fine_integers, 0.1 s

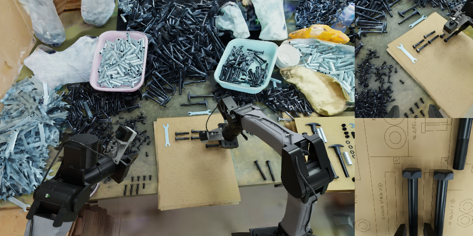R 364 -157 37, -1 15 -99, 100 -1 -1, 21. L 268 175 268, 55 -49 -68, -66 -75 0, 34. Camera 46 48 870, 48 -3 -88, -8 -100 -1
36431,-15690,3654,-21522,-21239,-1522,2058,26778,17536,26840,24692,-9350,10816,3364

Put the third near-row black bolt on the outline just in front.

36493,-15713,4322,-21550,-21292,-1754,2036,26772,17551,26830,24694,-9375,10816,3407
